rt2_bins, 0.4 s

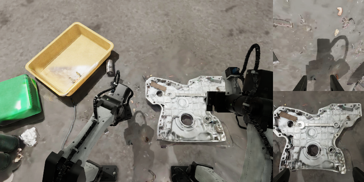R 273 -268 306, 45 2 -89, 0 -100 -2, 94. L 253 101 106, 8 -14 -99, 28 -95 16, 35. Camera 63 36 885, 38 0 -92, 1 -100 0

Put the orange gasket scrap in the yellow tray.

0 128 128 128 128 128 128 0 98 96 119 120 132 113 161
